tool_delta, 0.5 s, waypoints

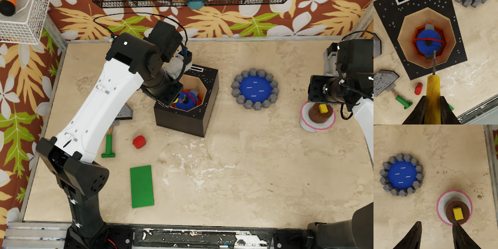R 332 659 385, 6 86 50, 99 0 -11, 42. L -83 636 361, 14 98 16, 79 -1 -62, 20. Camera 866, -5 91 40, 100 5 0

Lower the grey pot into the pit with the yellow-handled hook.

R500500500500500500501 L483583496468527533480
